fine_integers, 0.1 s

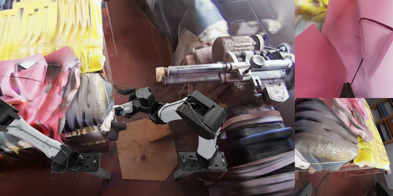R 277 96 87, 40 83 -39, 67 2 74, 88. L 335 729 70, 48 26 -84, 37 -92 -7, 0. Camera -123 -27 887, 46 -1 -89, -1 -100 1
27706,9642,8725,-13132,-21697,-16752,8818,33546,72867,6982,-28064,-5157,-8129,0

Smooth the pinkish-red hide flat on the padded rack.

28945,11640,7278,-9202,-22616,-18959,8360,34552,67495,6193,-28703,-5314,-7794,0
